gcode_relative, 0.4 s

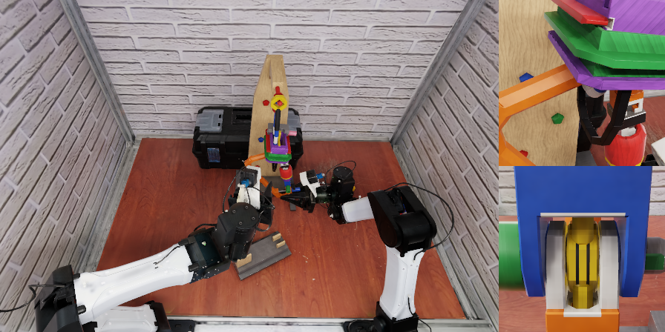R 375 -55 132, -1 100 -3, 100 1 0, 16. L 283 31 318, 94 -32 -12, -30 -95 13, 40. Camera -116 65 887, 63 -1 -78, 1 -100 1

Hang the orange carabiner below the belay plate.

T1 G91 G1 X0.0 Y0.0 Z0.0 A0.0 B0.0 C0.0 S0.0
T2 G91 G1 X8.1 Y13.7 Z-40.9 A-5.2 B-1.4 C-8.7 S39.7
